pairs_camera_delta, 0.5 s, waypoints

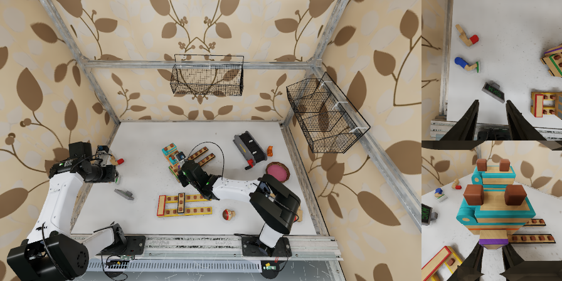R -134 133 822, -55 -20 81, 77 -50 40, 31. L -436 151 760, -2 26 97, 100 -6 3, 47. Camera 867, 0 -63 -78

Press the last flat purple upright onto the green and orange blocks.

R: position x=-30 y=-13 z=+7 rotation rx=+0.6 ry=+15.6 rz=+20.3 grip=-25 | L: position x=-1 y=+2 z=+0 rotation rx=+0.3 ry=-0.7 rz=-0.3 grip=+1
